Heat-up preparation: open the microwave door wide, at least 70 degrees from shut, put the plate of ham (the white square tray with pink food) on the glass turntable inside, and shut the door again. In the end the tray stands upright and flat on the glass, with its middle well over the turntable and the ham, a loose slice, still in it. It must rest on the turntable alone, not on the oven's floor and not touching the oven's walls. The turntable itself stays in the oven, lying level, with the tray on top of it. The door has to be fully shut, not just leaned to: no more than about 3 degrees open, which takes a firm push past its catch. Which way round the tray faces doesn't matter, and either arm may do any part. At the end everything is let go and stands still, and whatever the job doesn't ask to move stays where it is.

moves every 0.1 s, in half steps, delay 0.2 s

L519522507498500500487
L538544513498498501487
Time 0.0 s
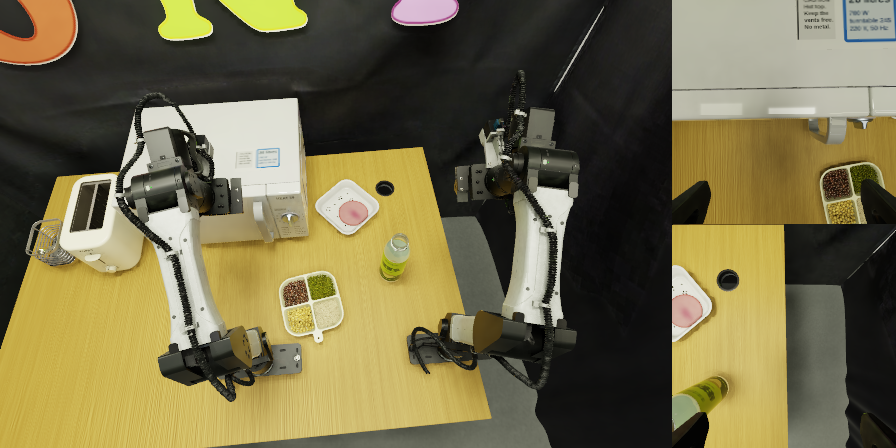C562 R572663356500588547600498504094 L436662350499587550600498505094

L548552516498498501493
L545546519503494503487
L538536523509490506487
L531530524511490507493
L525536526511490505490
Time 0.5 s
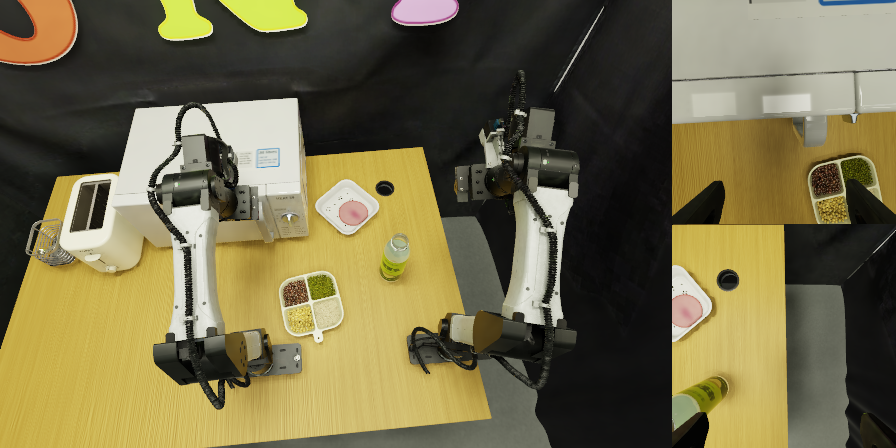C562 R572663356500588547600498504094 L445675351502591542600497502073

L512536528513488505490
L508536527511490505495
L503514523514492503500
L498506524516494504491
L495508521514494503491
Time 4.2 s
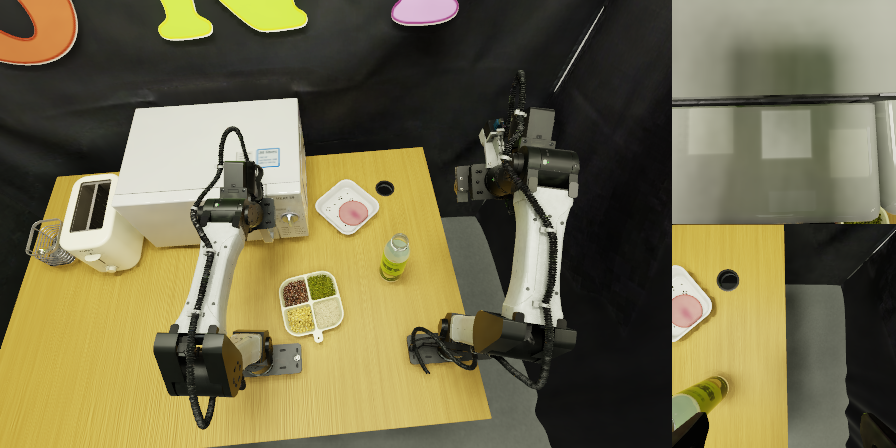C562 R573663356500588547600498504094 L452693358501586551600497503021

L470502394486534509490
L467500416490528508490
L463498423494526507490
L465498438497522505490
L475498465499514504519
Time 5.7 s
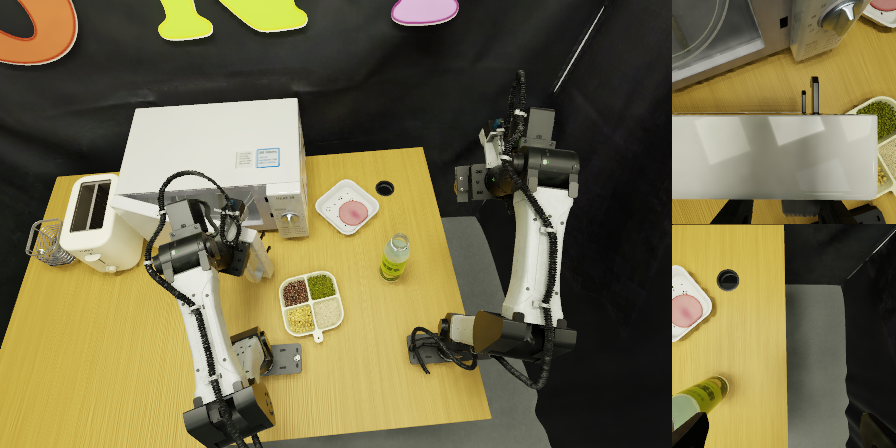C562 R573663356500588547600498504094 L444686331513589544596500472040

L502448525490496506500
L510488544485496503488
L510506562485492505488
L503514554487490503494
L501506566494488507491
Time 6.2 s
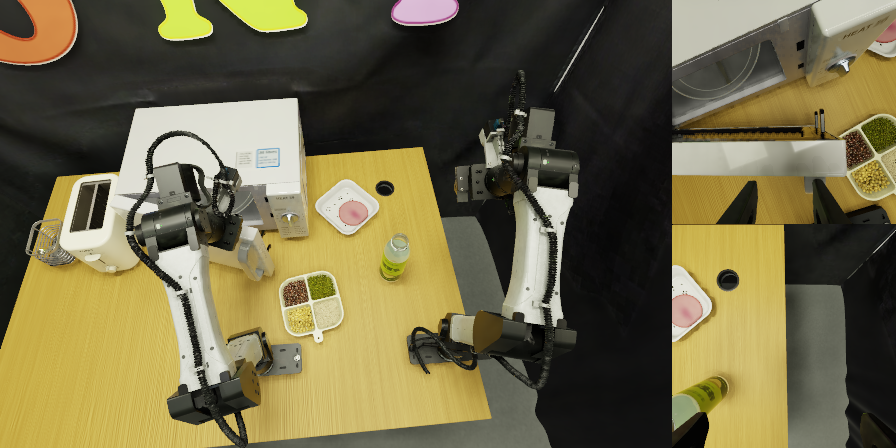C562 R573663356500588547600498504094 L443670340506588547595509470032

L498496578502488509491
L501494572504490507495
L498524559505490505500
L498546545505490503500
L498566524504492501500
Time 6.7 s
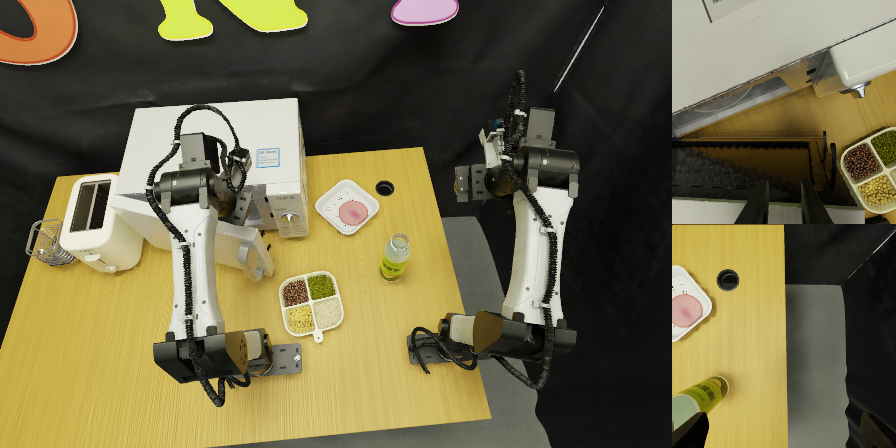C562 R573663356500588547600498504094 L444673351501591541595512471021

L498574508
L491544486504494501500
L485512470508494502500
L474496446505490503500
L465498430503488505500
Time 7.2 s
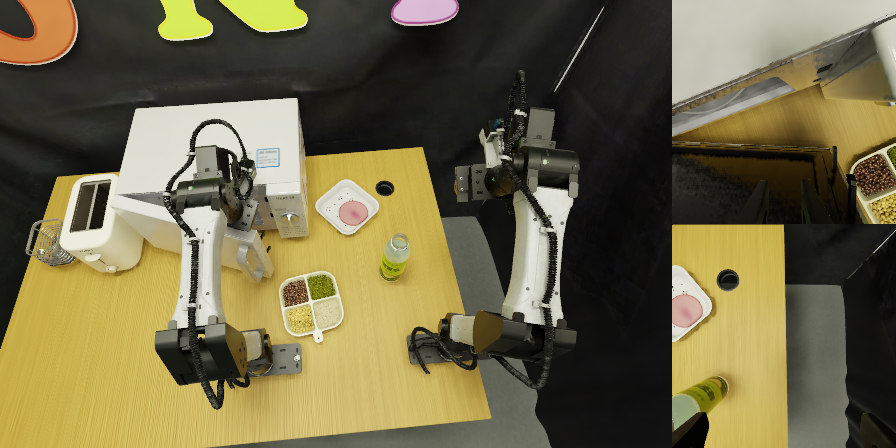C562 R573663356500588547600498504094 L443685353499592539596513473021

L471506433499492506500
L468512427492492506500
L464518419488492505500
L462520417486492505500
L460522410485492505500
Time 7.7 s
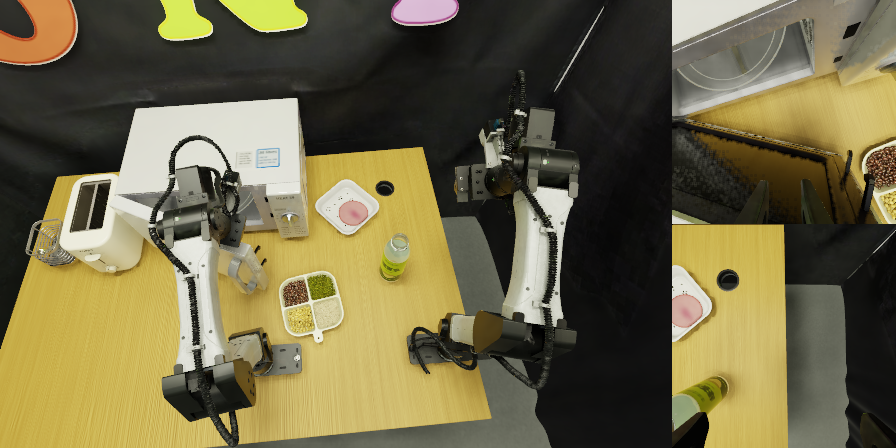C562 R573663356500588547600498504094 L436682343492589546596519481021

L458522410483494502500
L462524417484496500500
L463524421484498498500
L466526428486500497500
L470522437489502495500
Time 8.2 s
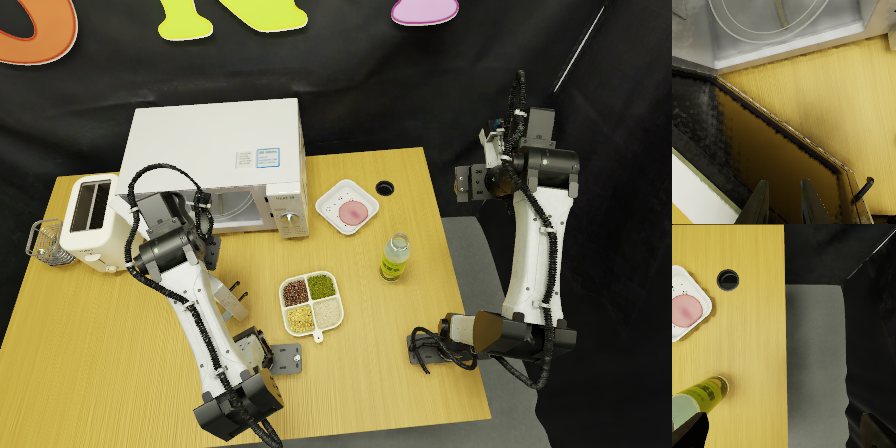C562 R573663356500588547600498504094 L422681329479589541596526493021

L468522445489504495500
L465520450491504494500
L467520459494504492500
L458518467494504492500
L456514477496506493500
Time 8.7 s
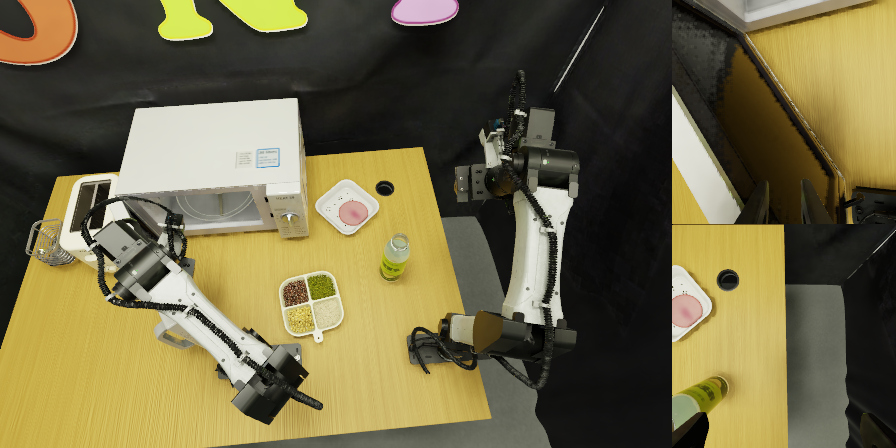C562 R573663356500588547600498504094 L409682316471589535595531500021

L452508484497504495500
L466500494502506499500
L470494503506506501500
L470490507508504502500
L467490510508502502500
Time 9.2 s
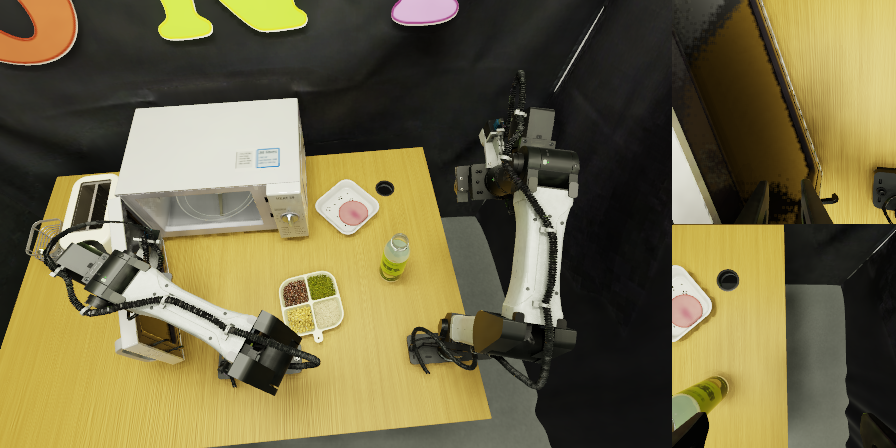C562 R573663356500588547600498504094 L399686309472592527596529500021

L469494511508502500500
L475494510508502500500
L475492510508502500500
L478492513508502500500
L478492513508500500500
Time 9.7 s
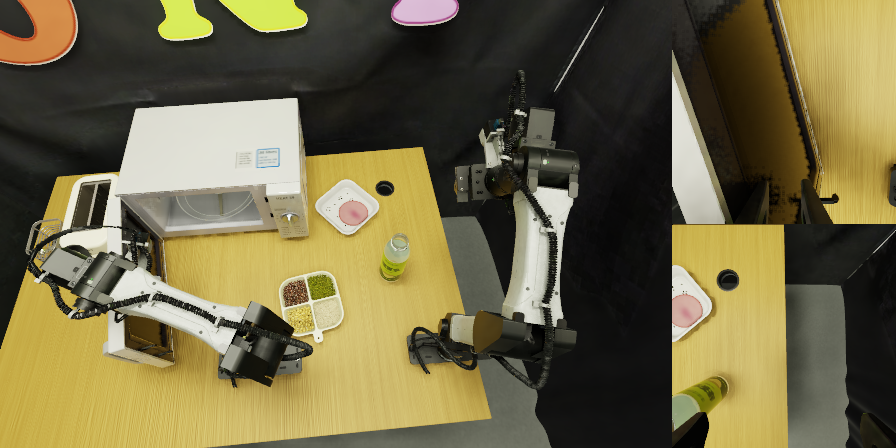C562 R573663356500588547600498504094 L394686307471592525595530501020

L479494511508500500500
L483494510508500500500
L487494511508502500500
L492494515508502500500
L494494515508502500500
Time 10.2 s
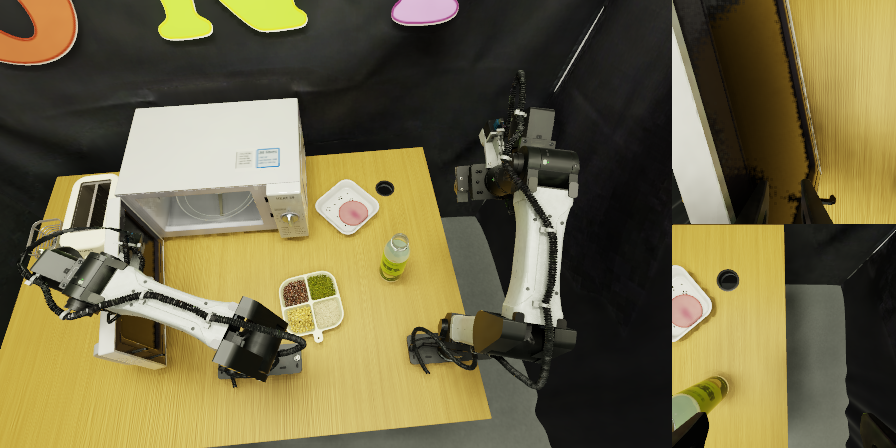C562 R573663356500588547600498504094 L391685307470592525595531502020

L494494515508502500500
L497496514509502498500
L497496514509502498500
L500498510507502498500
L501498506
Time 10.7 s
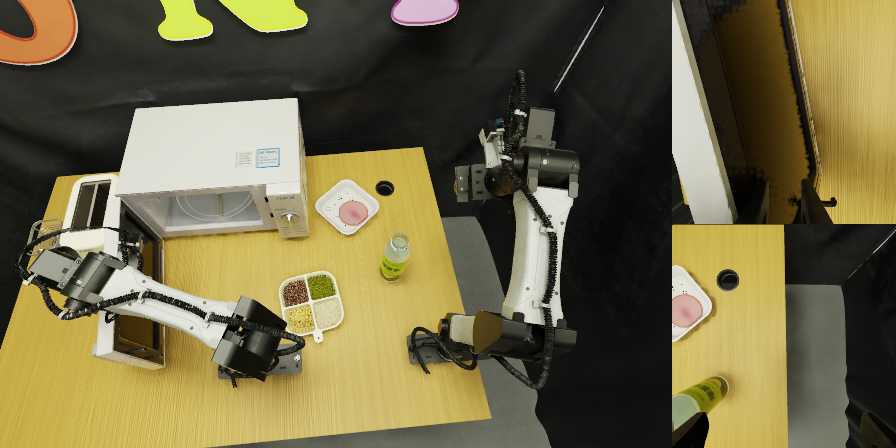C562 R573663356500588547600498504094 L390685307469592525595531502020

hold
hold
hold
hold
L526510512500504500514
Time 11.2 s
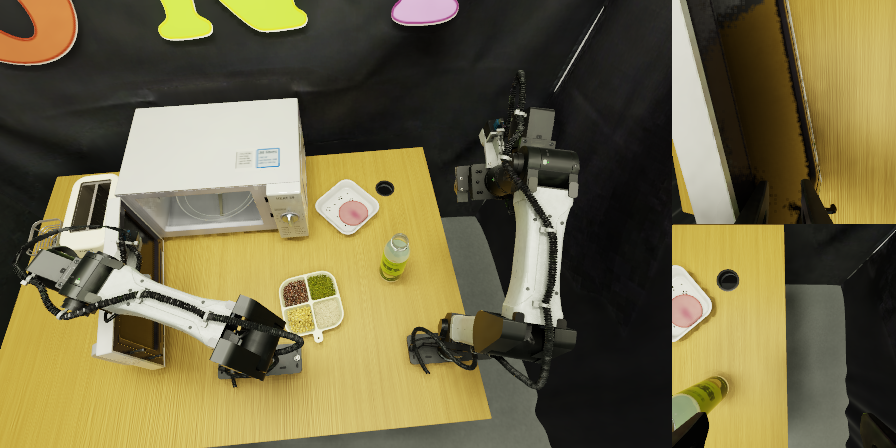C562 R573663356500588547600498504094 L390685309470591529595531502020

L551518529500510498514
L573526538500514498508
L562524525501510496500
L559524518500508498500
L563530521501508496500
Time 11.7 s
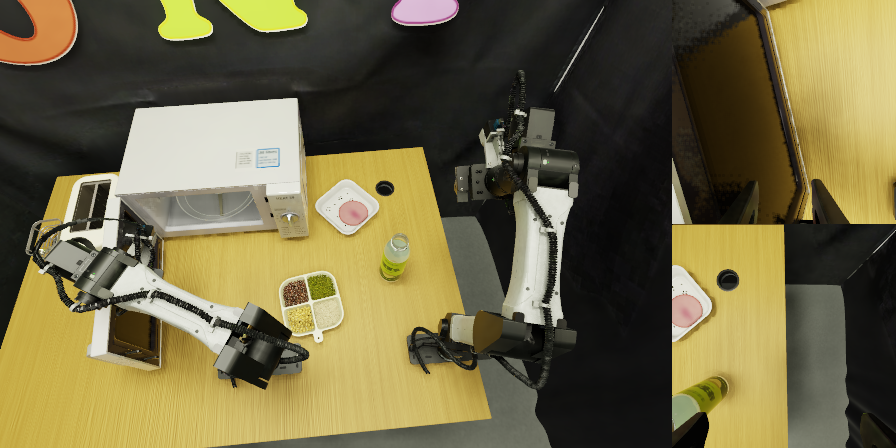C562 R573663356500588547600498504094 L396686314473591532595530495033

L579538531499512494500
L559528520499506496500
L554528517500504498500
L555532517500506500500
L572540524500512498500
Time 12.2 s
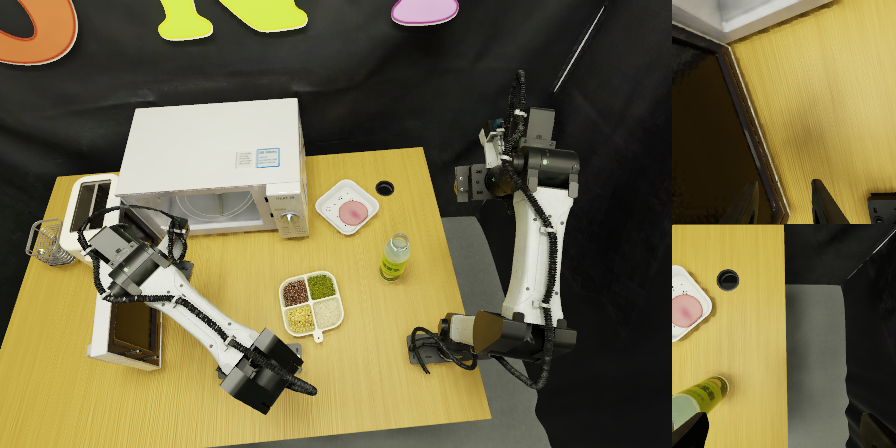C562 R573663356500588547600498504094 L409689321479590537595528485033

L549528512
L545528511500502502500
L550532514500504502500
L569540521500512500500
L543530510
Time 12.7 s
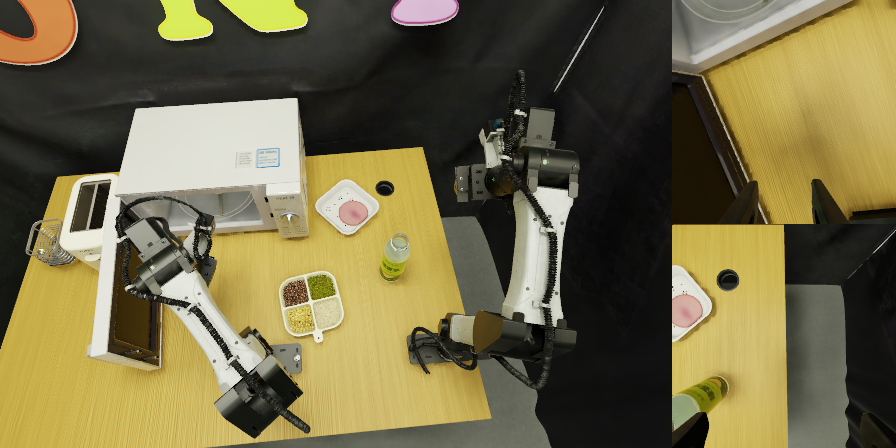C562 R573663356500588547600498504094 L421693326486590542593526475033

L539528509501500502500
L546532513503504503500
L566538518505510503500
L541530510
L536526513505500503500
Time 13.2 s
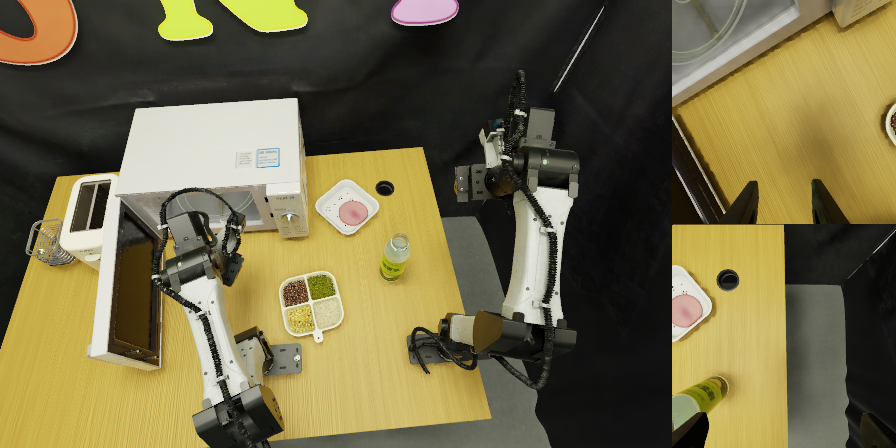C562 R573663356500588547600498504094 L436698331495589545590524463033

L541528516507502504500
L561534521508510502500
L538528513507502504500
L535524517509500504500
L542526522511502505500
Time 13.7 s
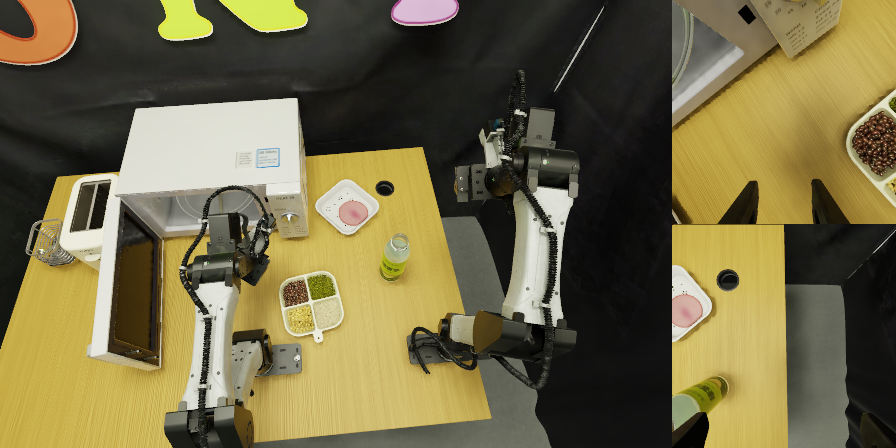C562 R573663356500588547600498504094 L450703334504588547585522451033

L562532525512508503500
L537526519510502502500
L535526525512498503500
L542528531514500503500
L562536533514508503500
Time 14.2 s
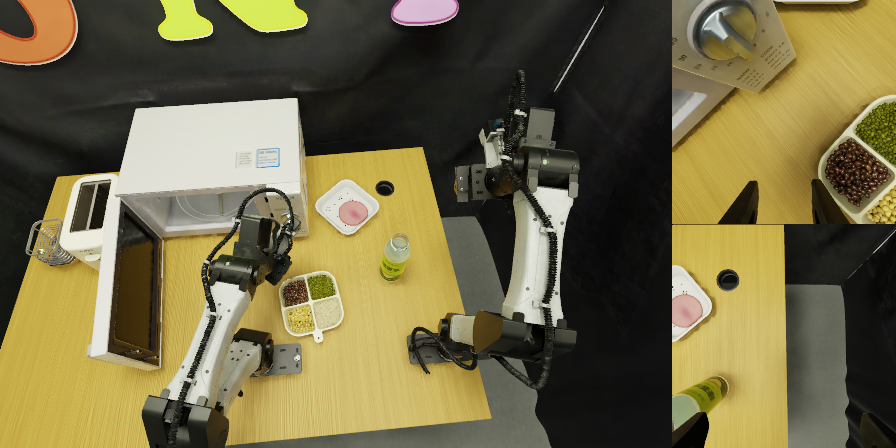C562 R573663356500588547600498504094 L462706337511586550580522444033

L539526528514502503500
L535522535516498504500
L542520541520500503500
L561526546520506503500
L539524534516500504500
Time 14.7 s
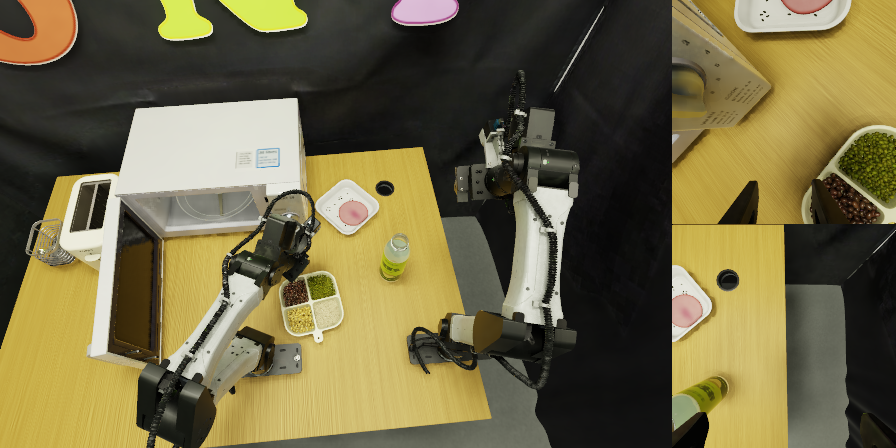C562 R573663356500588547600498504094 L473711342517584552575524438033

L538518540518498502500
L542518547522498501500
L558526551522504501500
L538520538520500503500
L539514544522500501500
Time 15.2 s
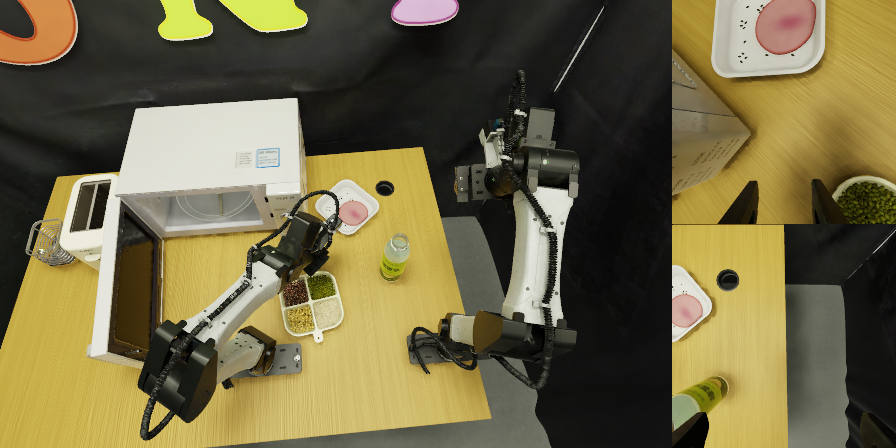C562 R573663356500588547600498504094 L484715347521581555570527434033

L544514550525500500500
L548520550524502502500
L555520554526502502500
L558510559531502501500
L544500550529500501500
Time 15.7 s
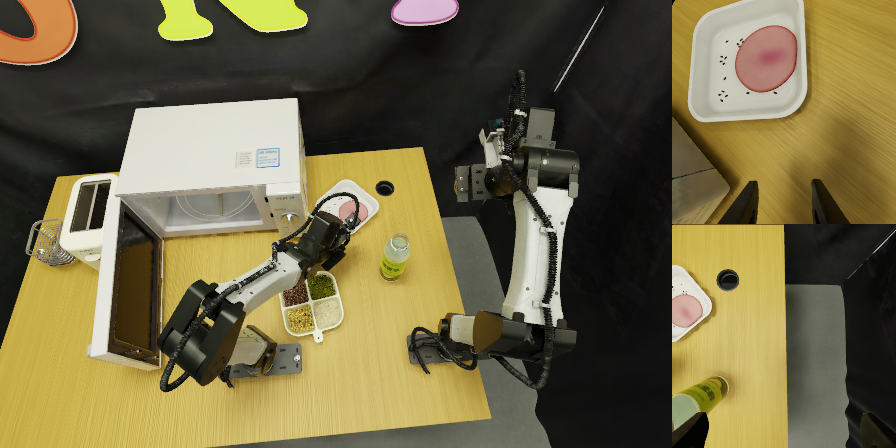C562 R573663356500588547600498504094 L496722354526577558565531431033

L543490553531500501500
L542482555531500499500
L543486553529502499500
L528488540525500500500
L523486534522498501500
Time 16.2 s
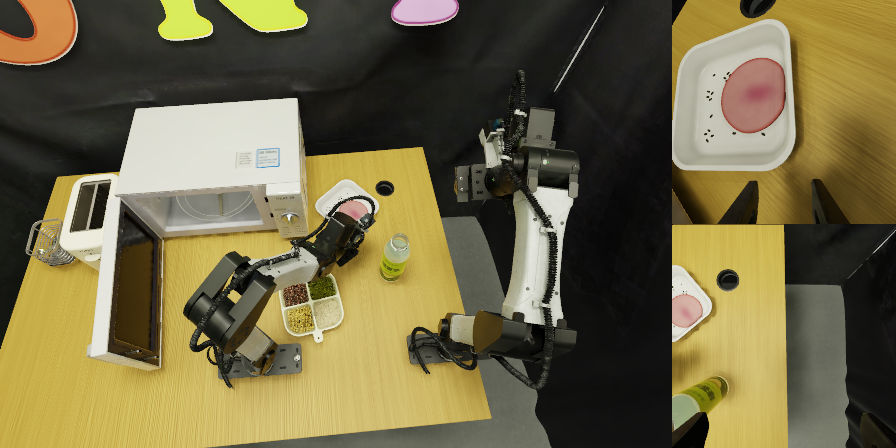C562 R573663356500588547600498504094 L506727361528572563562536430033

L523486532522498501500
L523490532520498503500
L518490527520498503500
L514488526518496502500
L515488524518496502500
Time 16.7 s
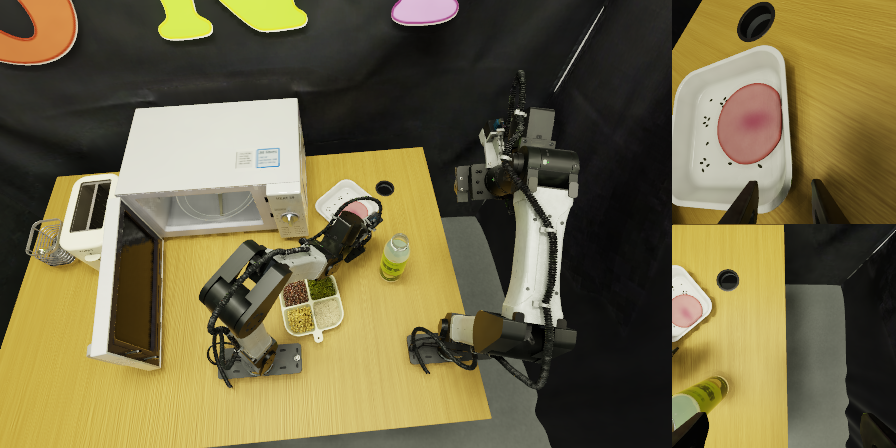C562 R573663356500588547600498504094 L510729364531569566559540430033

L515490524518496502500
L513492524518496502500
L507490520516496502500
L504486517514494501500
L503482515512494501500
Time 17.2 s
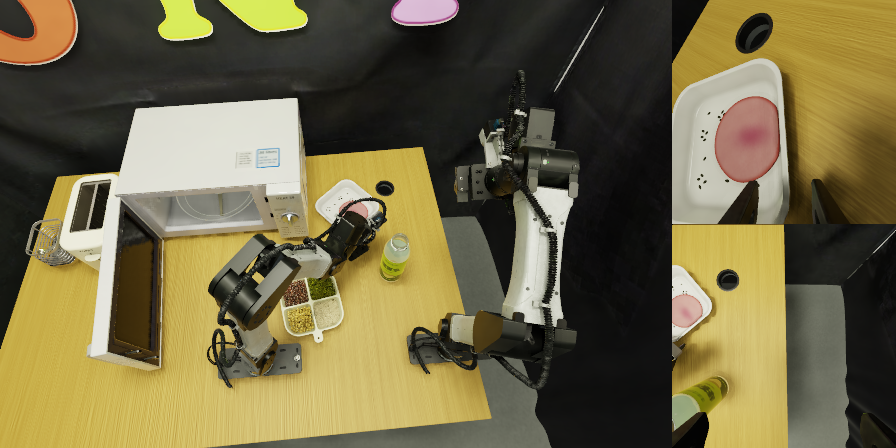C562 R573663356500588547600498504094 L513730367532566568558543431033

L501484513512494501500
L501486513512494503500
L500488510512494503500
L500490510510494502500
L498494508506496501500
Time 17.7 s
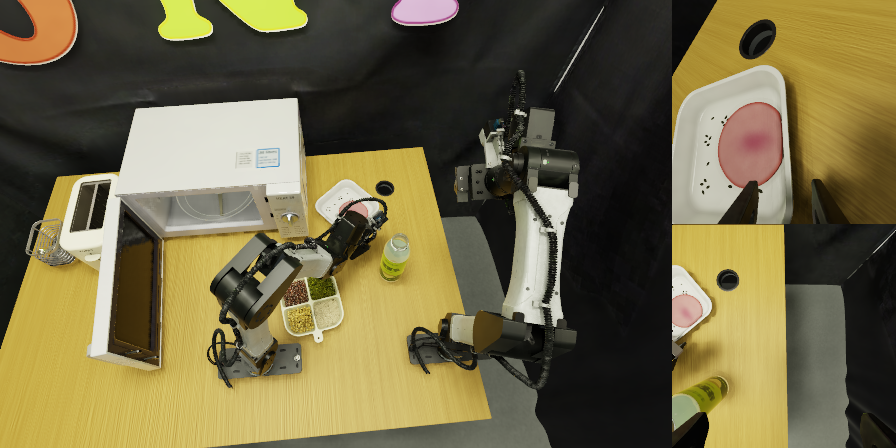C562 R573663356500588547600498504094 L514729368532565569559544432033

L497498505
hold
hold
hold
hold
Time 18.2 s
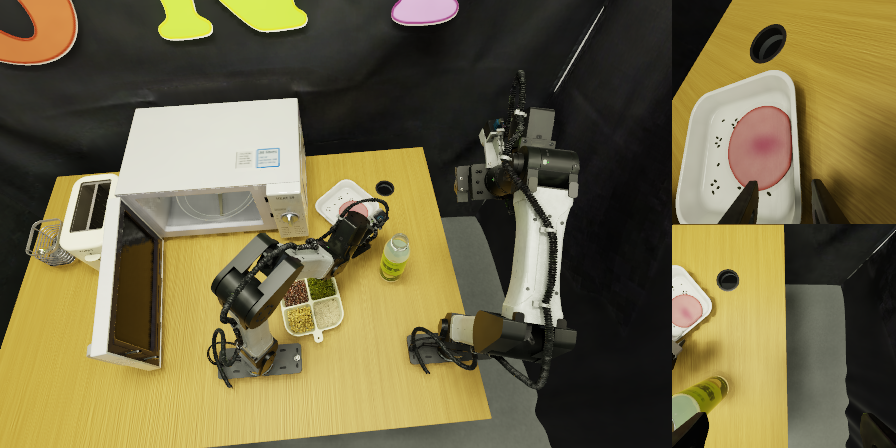C562 R573663356500588547600498504094 L514728369530562572560547435033

L511508507500498500500
L521514517500494500500
L518522519
L510522519
L501520515
L498518516
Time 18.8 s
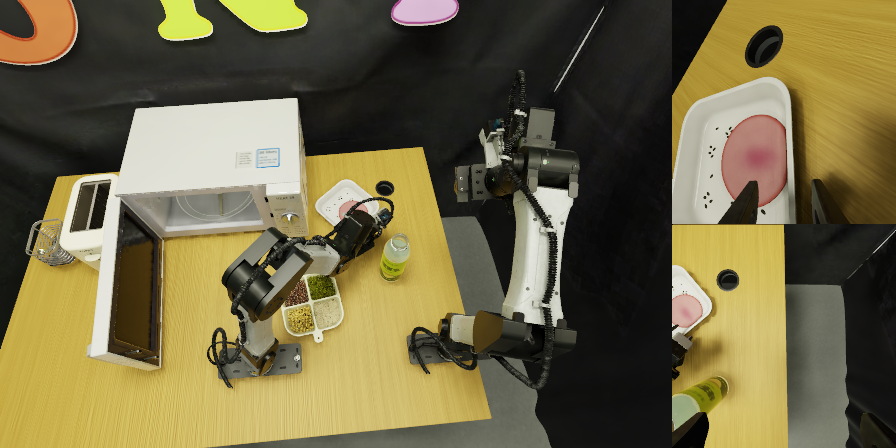C562 R573663356500588547600498504094 L516731371528563573559548435033

L498514516
L501512515
L499508512499498496492
L498506510499498496492
L496502507499498496490
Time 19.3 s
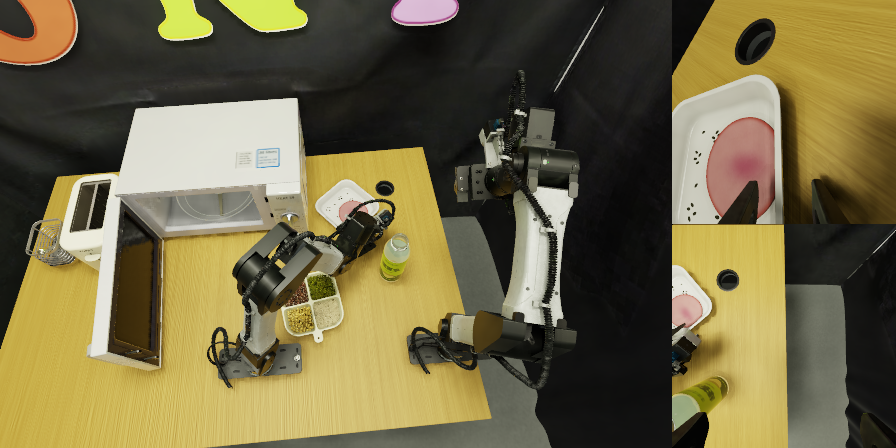C562 R573663356500588547600498504094 L517735373528563573559548435032

L497504503499498496494
L497504503499498498489
L495504503499500498491
L496504501499498498495
L496504501
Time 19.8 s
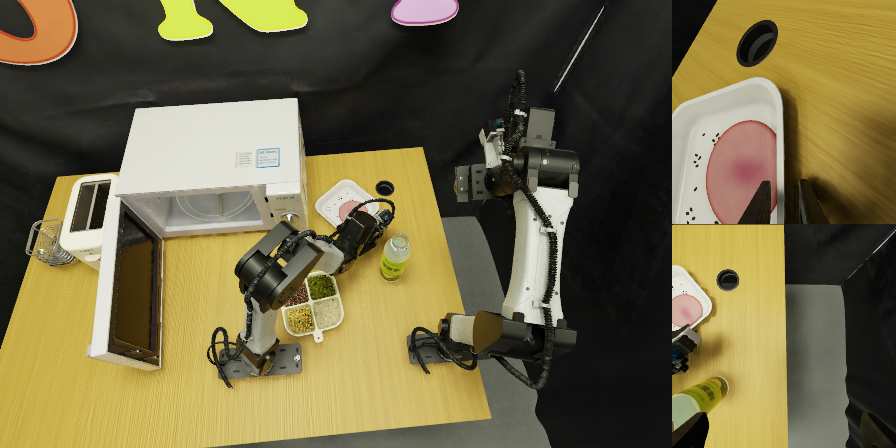C562 R573663356500588547600498504094 L518735373528562573560548436016

L496504501
L496504499
L496504499496500499487
L499504498496500499487
L501504496
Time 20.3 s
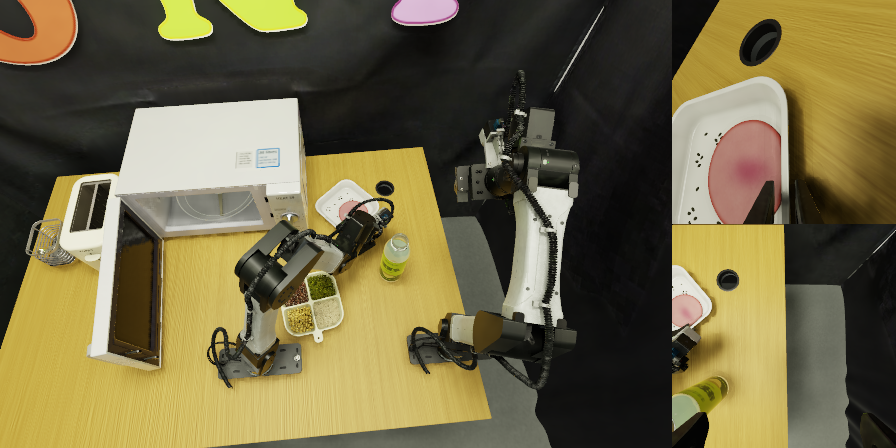C562 R573663356500588547600498504094 L517735374528562574560548437008

L501502496
L501502496
L499488496
L497472495
L494450492
L488428489
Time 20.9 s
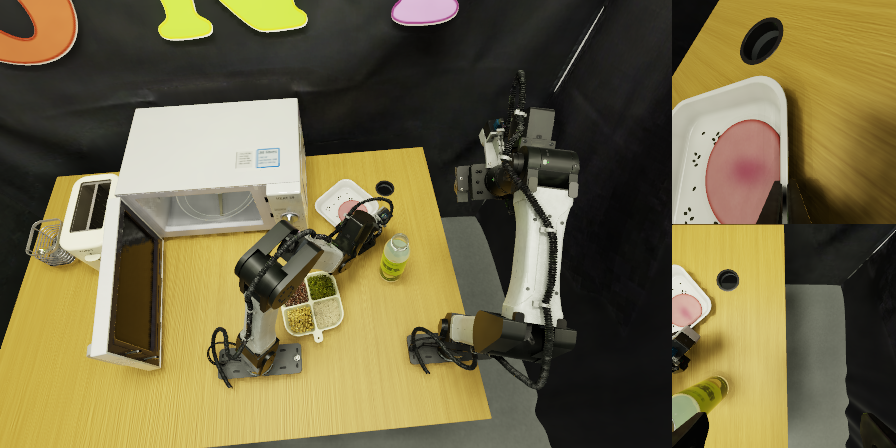C562 R573663356500588547600498504094 L517735374528562573561547437003

L491432494
L498440501505500497498
L501456506507500496497
L503466505507502498498
L502462507507500496497
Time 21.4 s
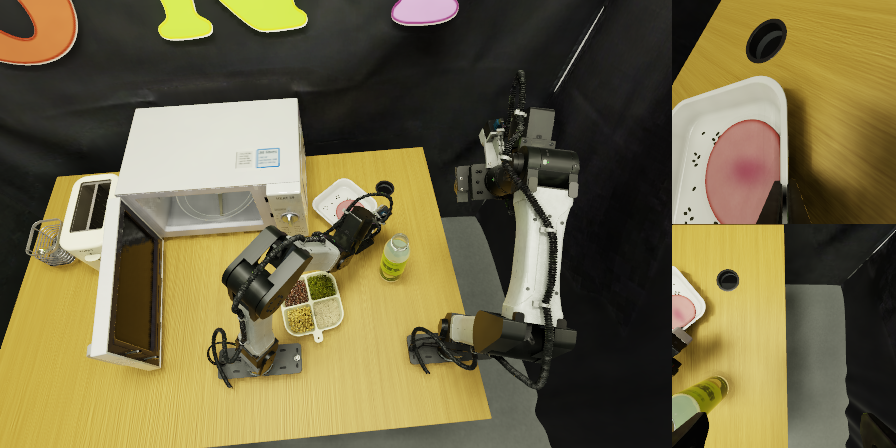C562 R573663356500588547600498504094 L515731372527565571560546435003

L504462507507500496498
L504464507507500496498
L504470507507500496497
L504480507505500497498
L503492505
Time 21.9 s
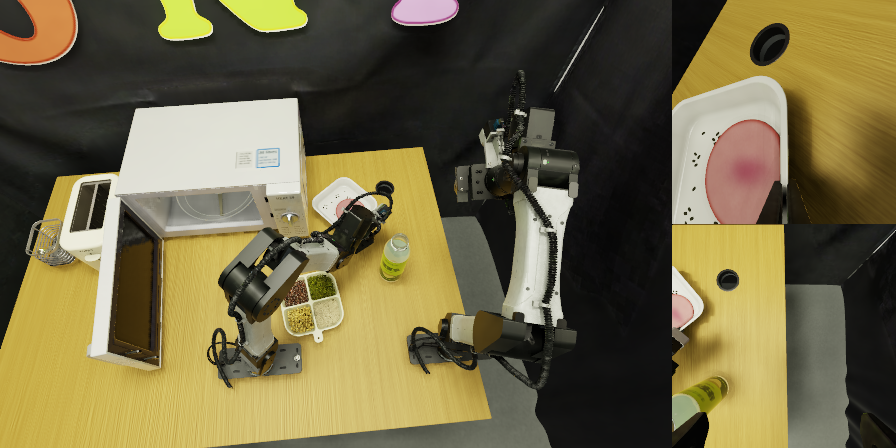C562 R573663356500588547600498504094 L515728372528564571560546435003

L501496502
hold
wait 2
L500468490499508496497
L501438478497516489498
L505414462494518484498
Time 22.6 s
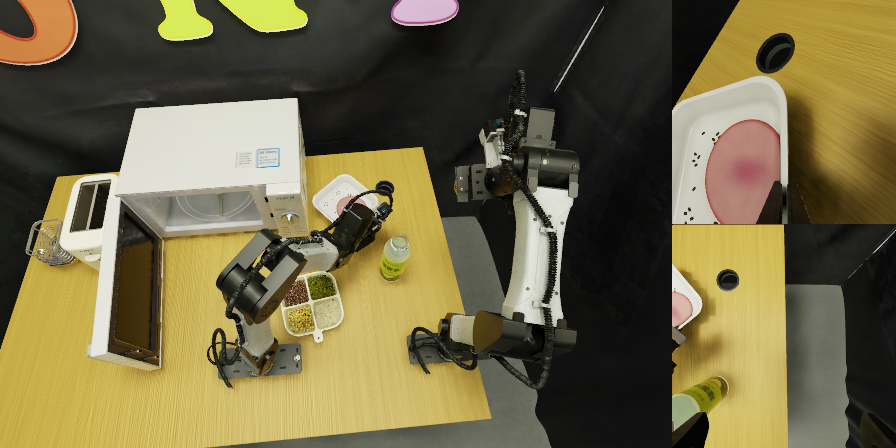C562 R573663356500588547600498504094 L516727373528563572561546435003

L510412451490520483497
L513432437485516486497
L515450430480512489498
L511460418480504491498
L513462411479498493498
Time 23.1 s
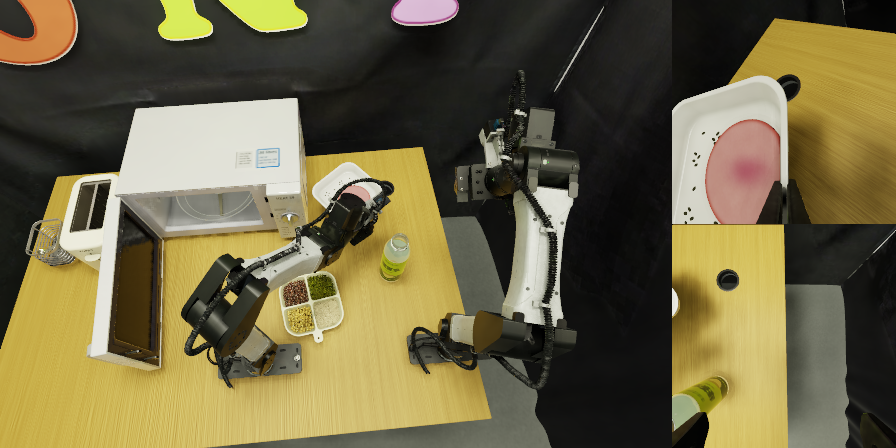C562 R573663356500588547600498504094 L516706368540558571561540432003

L506470405481492495497
L493478410482484498498
L480496438487480503497
L467506441488474507498
L460512437489470510498
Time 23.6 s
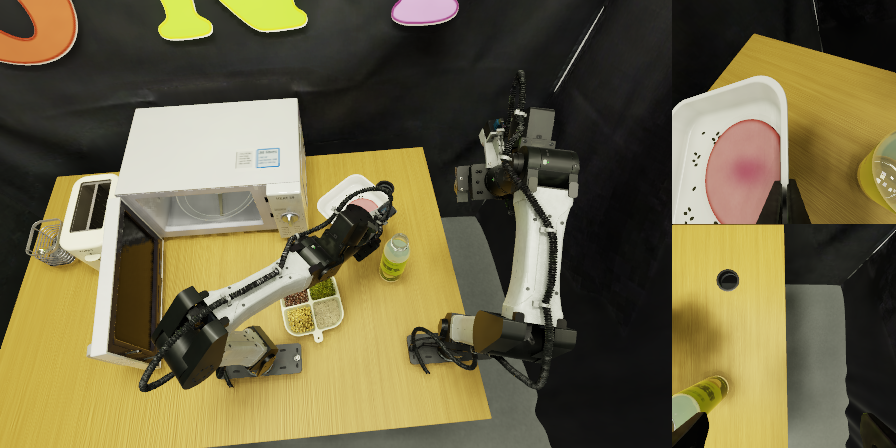C562 R573663356500588547600498504094 L519695351546560565562530428003

L464512446491474510497
L456514444493472511497
L444522441494468515497
L449526449494472515497
L439530446494472517497
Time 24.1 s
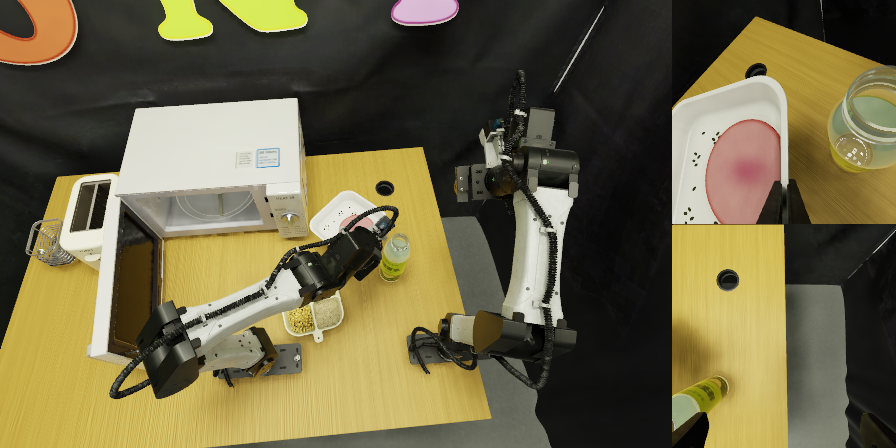C562 R573663356500588547600498504094 L516693339539563567569528433003

L426538447495468521497
L428540450494470523498
L417544451496472526497
L401548458498470526498
L404546463500472527497
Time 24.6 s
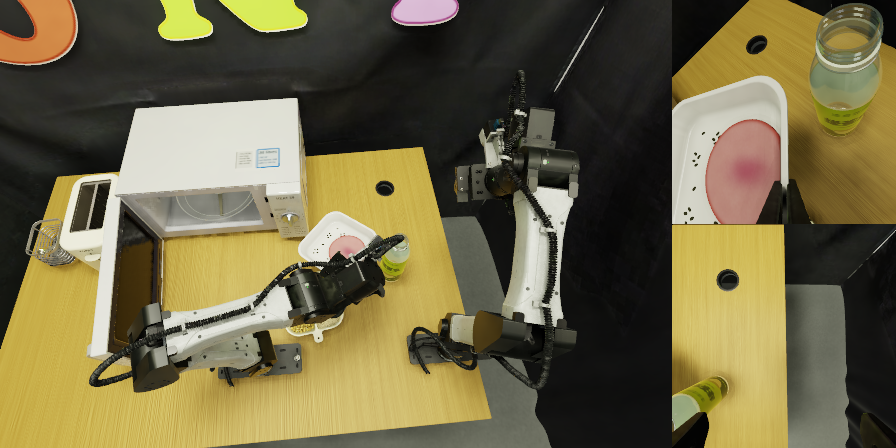C562 R573663356500588547600498504094 L510694326531567567575526439003

L392554472499474531498
L381558484500474533498
L385554489500476533498
L383548501502478533497
L382544511502478535498
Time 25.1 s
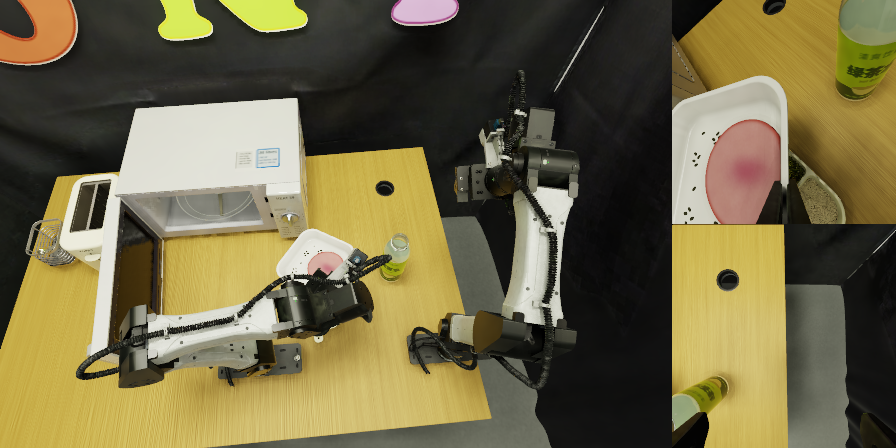C562 R573663356500588547600498504094 L497698320521571567580527447003

L388544514502480535498
L384542521501480537497
L385542526501482537497
L394540524499484537497
L400540523495488536497
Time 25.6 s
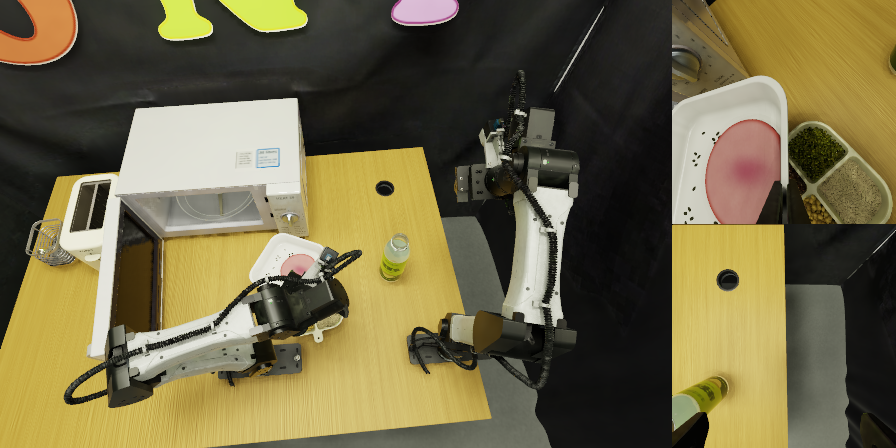C562 R573663356500588547600498504094 L484701321511572569585528456003

L409538528494492534497
L422538526493496531497
L431536531492500525497
L438532536493506521497
L448532537494506517497
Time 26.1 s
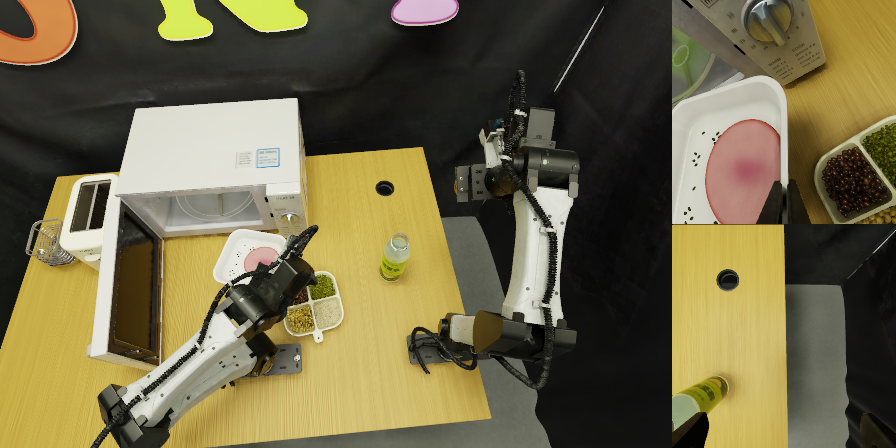C562 R573663356500588547600498504094 L461703329490570571588539474003

L451532542494514515497
L457530549497520512497
L462526548498522508497
L464526557502528507497
L470528565503536505497
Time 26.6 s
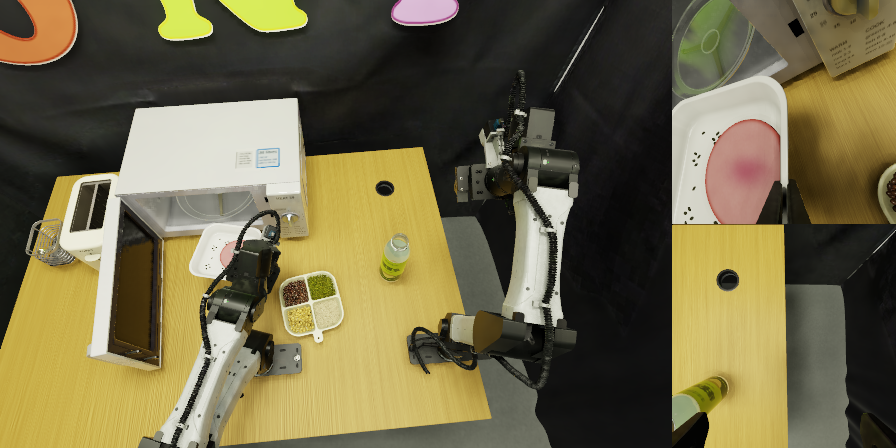C562 R573663356500588547600498504094 L448705335481570569588544480003

L476530564503538503497
L475526570507542504497
L479520579514550501497
L487516573514548501497
L488514577518550500498
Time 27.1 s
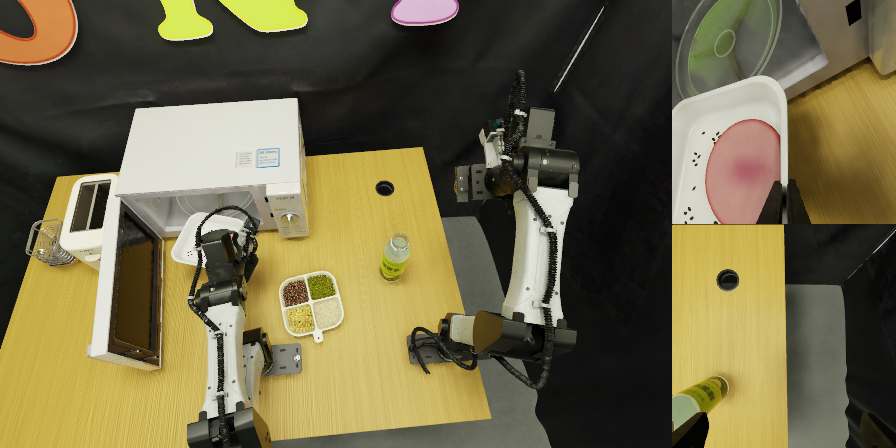C562 R573663356500588547600498504094 L434709345484569571584547474003

L488506584522552501497
L487500596528556503497
L482492601532556504497
L487482604536556505497
L490482602538558505497
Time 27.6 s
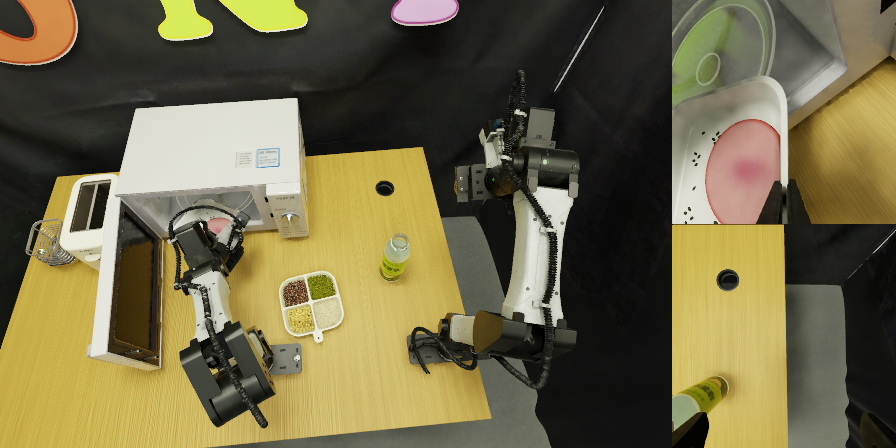C562 R573663356500588547600498504094 L427716356501568573578545457003

L494486595538554505498
L499494582534550502497
L505496563529542501498
L511500550525536500498
L513506540521530499497
